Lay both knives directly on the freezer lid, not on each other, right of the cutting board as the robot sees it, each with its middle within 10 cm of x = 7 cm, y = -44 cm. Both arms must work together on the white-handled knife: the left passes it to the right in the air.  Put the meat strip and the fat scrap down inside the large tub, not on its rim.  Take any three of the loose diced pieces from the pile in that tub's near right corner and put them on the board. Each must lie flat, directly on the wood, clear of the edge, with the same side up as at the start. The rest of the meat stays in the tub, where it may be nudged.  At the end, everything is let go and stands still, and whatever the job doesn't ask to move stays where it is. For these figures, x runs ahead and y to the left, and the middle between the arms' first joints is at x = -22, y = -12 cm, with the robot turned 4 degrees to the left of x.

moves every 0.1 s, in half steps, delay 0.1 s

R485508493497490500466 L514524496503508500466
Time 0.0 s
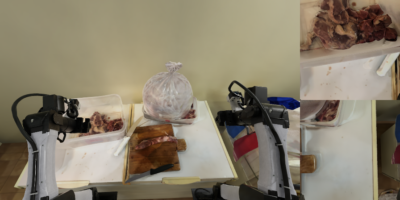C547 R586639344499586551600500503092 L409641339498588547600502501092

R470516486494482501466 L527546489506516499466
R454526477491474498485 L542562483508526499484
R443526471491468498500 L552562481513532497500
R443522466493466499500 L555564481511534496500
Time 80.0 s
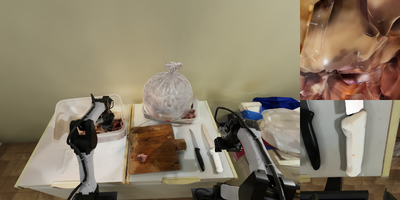C547 R589684324501600500600499501063 L424709379501600498498502600056

L497492497
L497494500
L497494500
L497494500
L499496502
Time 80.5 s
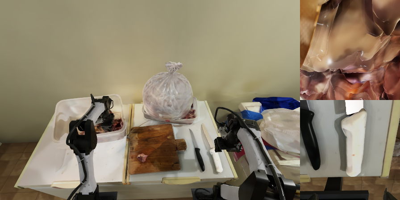C547 R589684324501600500600499501063 L424708378501600498499502600056

L499496502
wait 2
L499498502502500501460
L499498502502500501460
L500500503502500501465
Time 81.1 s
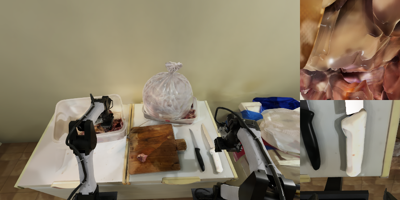C547 R589684324501600500600499501063 L424707378501600498499502600034

L500502500500500500469
L500502500500500500469
L500502500500500500469
L500474500
L500446500
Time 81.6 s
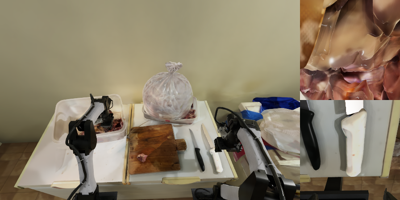C547 R589684324501600500600499501063 L424707377501600497499503600032

L510402503506504499490
L522370511514508499490
L545362499521516499490
L567366491527524499490
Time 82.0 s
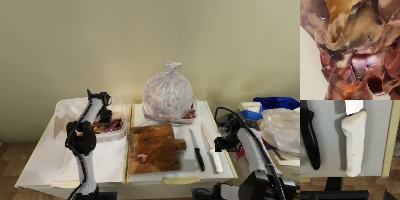C547 R589684324501600500600499501063 L425694375501600495499505600032

L590378476525530498490
L595388470523532498490
L591416469517528498490
L584438471513524497490
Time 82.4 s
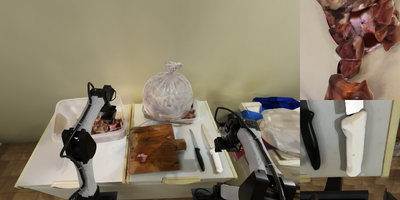C547 R589684324501600500600499501063 L438675370502600507514493599032

L580454470507522498490
L555470481506514499490
L559476482507514498490
L566480474504514498490
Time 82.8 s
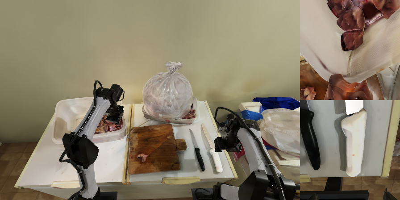C547 R589684324501600500600499501063 L449670364504600509526490596032

L581484465503516497490
L563490471501510498490
L560496469498508499490
L563500464497510500490
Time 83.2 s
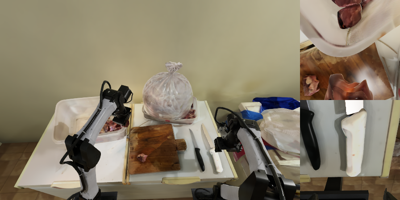C547 R589684324501600500600499501063 L460667360506599511534488593032

L578502456497514500490
L559502466497510500490
L556510466496510502490
L561518464496510502490
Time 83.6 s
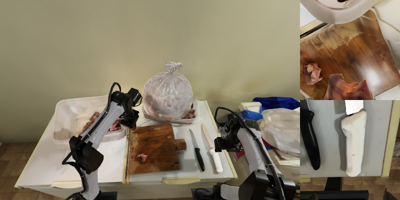C547 R589684324501600500600499501063 L470667355507599510542488590032

L574524457493514502490
L556524466495510503490
L556532473495508503490
L561546473492510506490
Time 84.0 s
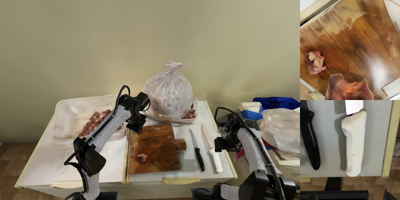C547 R589684324501600500600499501063 L479668348507599508549490587032

L572556466489514507490
L557556475491510508490
L555562478491510508490
L557568475490510510490
